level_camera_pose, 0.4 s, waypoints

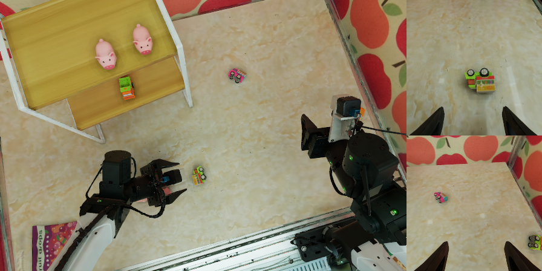R 267 579 149, -9 54 84, 99 -2 12, 69. L -70 718 18, 77 59 24, 28 3 -96, 70. Camera 769, 0 98 19, 100 0 0
R567645287491554584599498512069 L483680255577559524528503404070

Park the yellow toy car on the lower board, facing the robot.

R579647285490557581599499513070 L484680253579558520525500403070
